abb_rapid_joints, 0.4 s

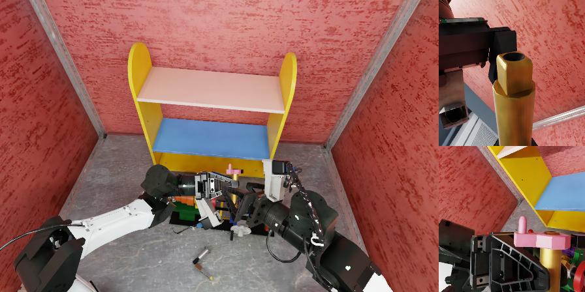R joints 43 52 66 -27 -2 34, 226 -83 405, 69 69 -22, 50 -67 -55, 93. L joints -39 94 59 57 52 109, 258 -73 374, -5 -97 23, 59 -22 -78, 18. Camera -60 -33 882, 66 0 -75, 4 -100 3
T_ROB_R: MoveAbsJ [43.0,51.8,66.3,-27.0,-2.3,34.4], vmax, fine, tool0;
T_ROB_R: g_MoveTo 92.9;
T_ROB_L: MoveAbsJ [-38.8,93.7,59.4,56.9,52.0,109.2], vmax, fine, tool0;
T_ROB_L: g_MoveTo 18.1;

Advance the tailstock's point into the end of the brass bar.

T_ROB_R: MoveAbsJ [27.1,51.2,67.1,-35.7,-16.0,37.9], vmax, fine, tool0;
T_ROB_R: g_MoveTo 93.2;
T_ROB_L: MoveAbsJ [-42.0,88.0,54.8,46.4,36.6,110.9], vmax, fine, tool0;
T_ROB_L: g_MoveTo 0.0;
